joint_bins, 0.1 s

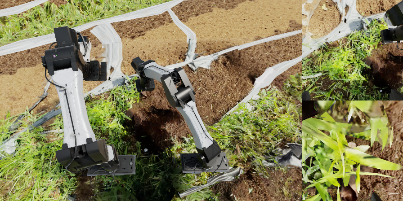R joints 32 145 113 -51 1 24, 430 58 310, 11 5 -99, 14 -99 -3, 48. L joints 13 77 99 -84 7 11, 276 252 674, 49 -1 -87, -1 -100 1, 95. Camera -162 44 1237, 49 -2 -87, -3 -100 1

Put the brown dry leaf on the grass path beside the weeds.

128 130 129 129 128 128 129 128 128 128 128 128 128 255
